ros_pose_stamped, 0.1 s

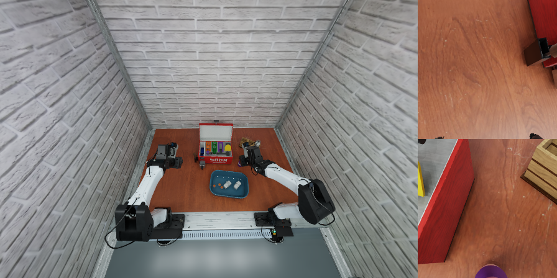R 355 -177 116, 69 16 -71, 22 -98 -1, 48. L 314 261 150, 56 -18 -81, -20 -98 8, 56. Camera -124 69 906, 63 -1 -77, -2 -100 0
right_pose: {position: {x: 0.3554, y: -0.1765, z: 0.1161}, orientation: {x: -0.918, y: -0.099, z: -0.381, w: 0.044}}
right_gripper: {position: 0.0481}
left_pose: {position: {x: 0.3145, y: 0.2613, z: 0.1505}, orientation: {x: 0.948, y: -0.082, z: 0.299, w: 0.068}}
left_gripper: {position: 0.0559}

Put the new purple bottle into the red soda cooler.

right_pose: {position: {x: 0.3577, y: -0.1776, z: 0.1103}, orientation: {x: -0.919, y: -0.099, z: -0.379, w: 0.042}}
left_pose: {position: {x: 0.3147, y: 0.2613, z: 0.1506}, orientation: {x: 0.948, y: -0.082, z: 0.299, w: 0.068}}
left_gripper: {position: 0.0563}
